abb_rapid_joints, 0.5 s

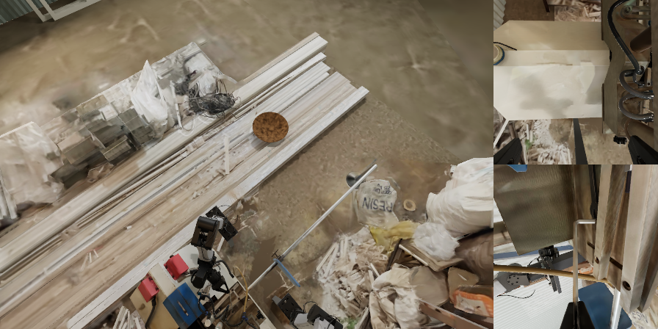R joints 35 104 30 30 -53 60, 196 -10 90, -10 90 -43, -10 -44 -89, 5. L joints 13 76 97 -85 7 10, 268 350 366, 46 -2 -89, 1 -100 3, 95. Camera 77 8 1524, -27 -32 -91, -76 65 0
T_ROB_R: MoveAbsJ [34.8,104.5,29.6,29.6,-52.5,59.6], vmax, fine, tool0;
T_ROB_R: g_MoveTo 4.5;
T_ROB_L: MoveAbsJ [13.2,75.7,96.8,-84.6,7.5,10.4], vmax, fine, tool0;
T_ROB_L: g_MoveTo 94.6;

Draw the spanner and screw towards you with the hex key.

T_ROB_R: MoveAbsJ [40.1,111.4,31.5,51.7,-42.5,76.3], vmax, fine, tool0;
T_ROB_R: g_MoveTo 0.0;
